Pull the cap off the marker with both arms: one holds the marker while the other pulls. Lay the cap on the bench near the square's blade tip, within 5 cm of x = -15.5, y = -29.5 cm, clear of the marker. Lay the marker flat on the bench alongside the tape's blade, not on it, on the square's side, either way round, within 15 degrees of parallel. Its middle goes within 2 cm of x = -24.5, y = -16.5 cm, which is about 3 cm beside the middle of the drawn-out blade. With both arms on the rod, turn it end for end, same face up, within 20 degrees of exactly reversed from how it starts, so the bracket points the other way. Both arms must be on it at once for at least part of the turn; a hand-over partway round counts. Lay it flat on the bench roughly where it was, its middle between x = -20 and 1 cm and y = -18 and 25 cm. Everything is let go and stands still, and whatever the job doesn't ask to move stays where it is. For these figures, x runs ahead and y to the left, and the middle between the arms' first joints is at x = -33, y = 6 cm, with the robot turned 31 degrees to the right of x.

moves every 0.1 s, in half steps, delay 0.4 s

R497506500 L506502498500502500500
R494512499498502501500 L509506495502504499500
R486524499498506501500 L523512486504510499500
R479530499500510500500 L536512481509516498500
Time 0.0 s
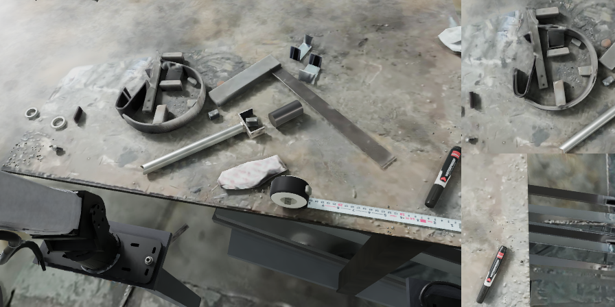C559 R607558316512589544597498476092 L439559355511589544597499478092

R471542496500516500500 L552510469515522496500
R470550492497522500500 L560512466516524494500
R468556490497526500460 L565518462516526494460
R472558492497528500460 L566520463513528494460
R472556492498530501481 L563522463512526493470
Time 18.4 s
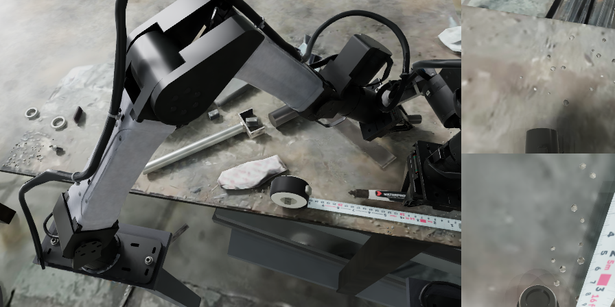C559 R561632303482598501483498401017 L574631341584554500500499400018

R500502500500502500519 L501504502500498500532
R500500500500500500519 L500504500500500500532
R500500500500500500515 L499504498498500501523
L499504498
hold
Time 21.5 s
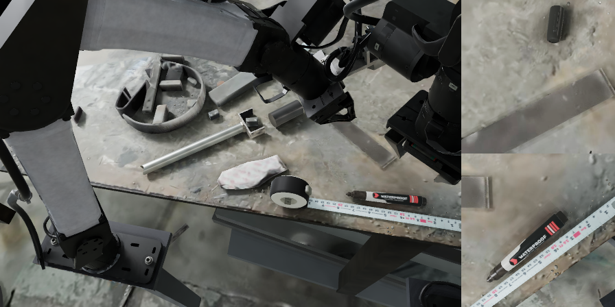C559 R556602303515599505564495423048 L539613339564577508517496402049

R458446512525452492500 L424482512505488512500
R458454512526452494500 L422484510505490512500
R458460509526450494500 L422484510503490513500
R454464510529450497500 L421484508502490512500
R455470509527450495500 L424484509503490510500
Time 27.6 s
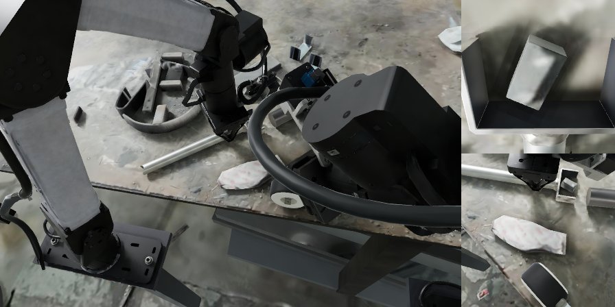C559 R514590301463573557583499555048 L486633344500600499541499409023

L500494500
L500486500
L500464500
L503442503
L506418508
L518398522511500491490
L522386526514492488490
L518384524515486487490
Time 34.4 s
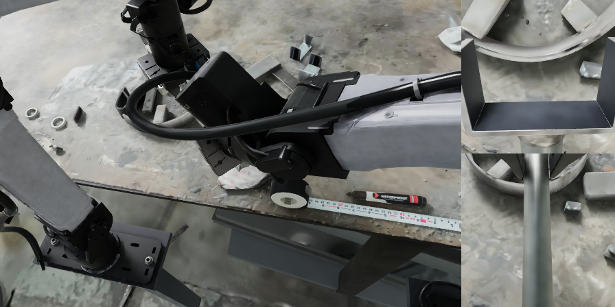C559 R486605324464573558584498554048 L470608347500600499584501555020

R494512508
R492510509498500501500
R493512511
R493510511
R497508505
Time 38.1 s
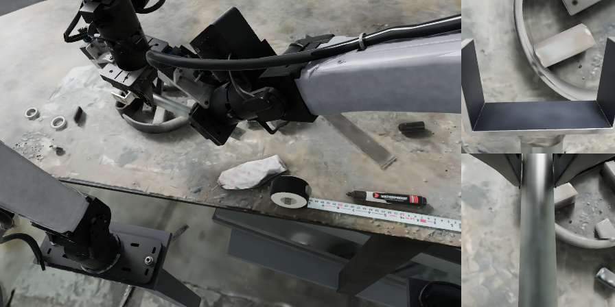C559 R475609336440572535548497588020 L456606346500600502548498588020

R490514491491476502490 L488514476494474499490
R495514488490486501490 L495514481494484499529
R497514487490492501490 L499514483493492498529
R498512486491496502490 L498516486492494499521
R494490490497496505490 L496522485491496502500
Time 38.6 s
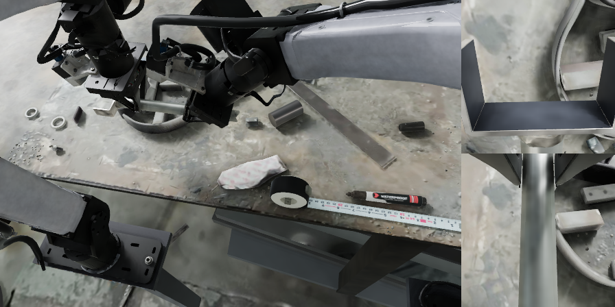C559 R471609339433573517522497598020 L449606343500600503522498598020

R494476490498496507490 L494522487490496503500
R494476490498496507490 L493522488491496505500
R495478494499496506490 L491508492493498504500
R496480495 L488494495494498502500
R499480498 L482466500
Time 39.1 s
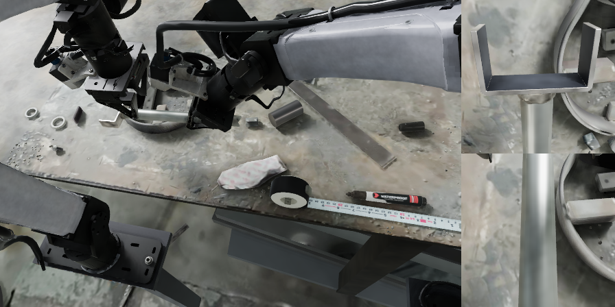C559 R471614338435575512519501598020 L450605343502600503518496598048

R500482500 L476442509
R498482501 L475426526507506502500
R498482501 L470426530510512502500
R498484501504490502490 L464442538509522508500
R498486501504480502490 L458458543507530512500
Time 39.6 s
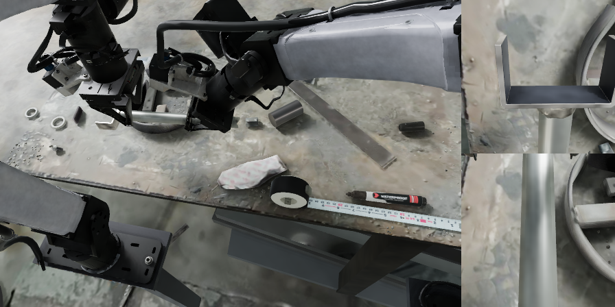C559 R471613337433574509517503599020 L447604339500600497515503599048

R497490503504466505490 L454478548507538518500
R493496504504456505490 L450486549508542522500
R491526502503448503490 L449490548510544525500
R489560496500442500490 L447490552512544527500
R491596492497446497490 L445488553513544525500
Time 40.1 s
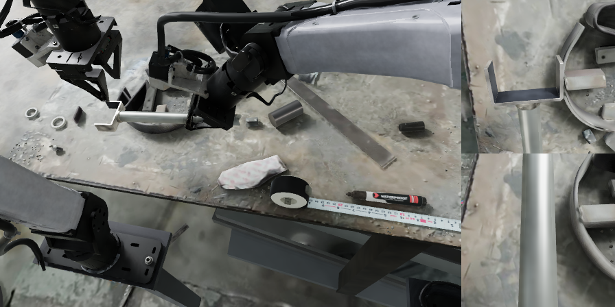C559 R472610337433574506512503599020 L442593344499600499521501598048

R491608492497452500490 L444488555513544525500
R494608492498466501490 L450488549512542524500
R495606491497476503490 L453488544511538522500
R495604491496486501490 L464490532505530519500
R501616486490492498490 L474492522503520516500
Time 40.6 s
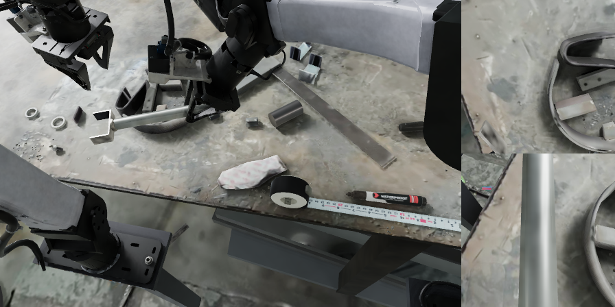C559 R471610338433573487483502599020 L433593351488599506543500590048

R511628478484494493490 L483494517502514512500
R515636474481496490490 L486492517503508510500
R517622473481496490490 L486494514504506507500
R517604473481498490490 L486494514504504507500
R515586474482498491490 L487494513504504507500
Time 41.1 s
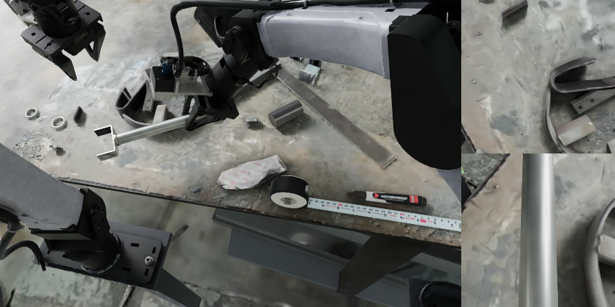C559 R469619340431571485472493596020 L428592356483598513558500582048

R512576477484498493490 L491494510502502506500
R514576476484498493490 L495494509
R515576474482498491490 L496494508
R515576474482498491490 L498494504
R515576474482498491490 L500496503
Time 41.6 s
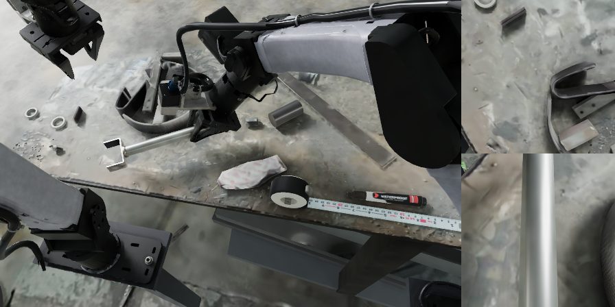C559 R469626340432571483471495596020 L427592357481597514560501580048

R515568477485498492490
R510542484491498495490
R503516495497500497529
R503516495499500496529
R503516495499500496521
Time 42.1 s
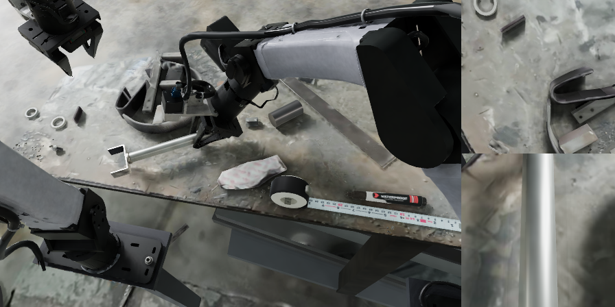C559 R470632338433572480471500596020 L426592358479597515560501580048

R506516498
R504514499
R504514502
R503506503
R499496506
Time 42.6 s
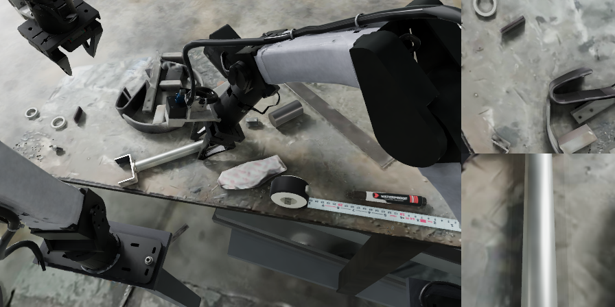C559 R470634337433571477470502595047 L426591358479597515560501580048

R496472508
R493448514
R494426515
R494410518511502504500
R497414515512502505500
R500406516514502507500
R503394516516502510500
R503388516517502512500
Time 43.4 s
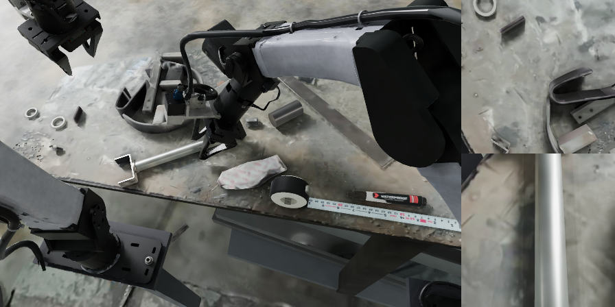C559 R472632335437573474470509595047 L426591358479597515560501580048

R503390513517500512500
R508408509515500508500
R509424508511502507500
R511428507511502507500
R512428505509502505500
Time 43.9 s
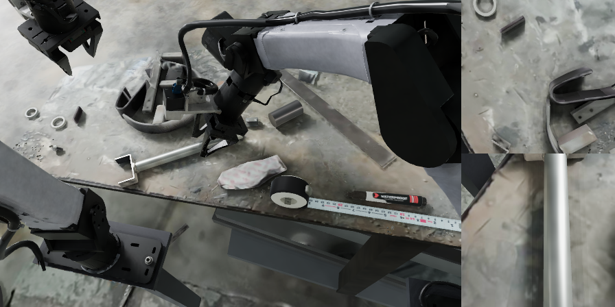C559 R473626334437573473470509595047 L426591358479597515560501580048

R512426505511502507500
R509428508511502507500
R506432508511502507500
R504438507511502507500
R502440509511502507500
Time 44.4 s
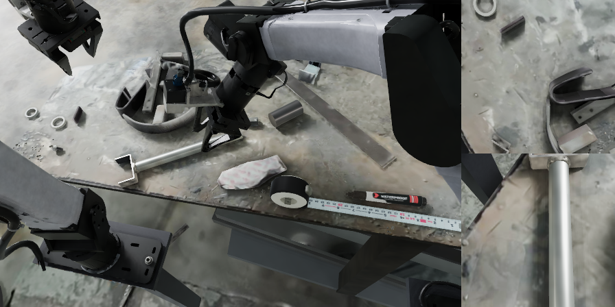C559 R475622334437573474470508595047 L426591358479597515560501580048

R502440509511502507500
R502438509511502507500
R502446509511500507500
R501464507507500505500
R501488504
